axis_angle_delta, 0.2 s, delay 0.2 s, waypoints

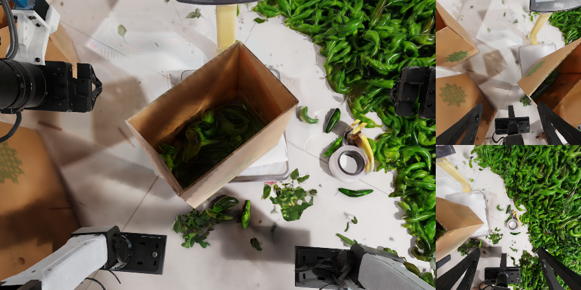R 281 -290 465, 43 -1 -90, -2 -100 0, 95. L 262 269 478, 45 -3 -89, -2 -100 2, 89. Camera 52 -1 905, 28 6 -96, 7 -100 -4

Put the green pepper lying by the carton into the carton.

right position: 2.9 1.2 -5.0; rotation: 0.34 0.32 -0.88 9.2
left position: -3.6 -5.3 -1.0; rotation: 0.34 -0.37 0.86 2.5; gripper: 7.6
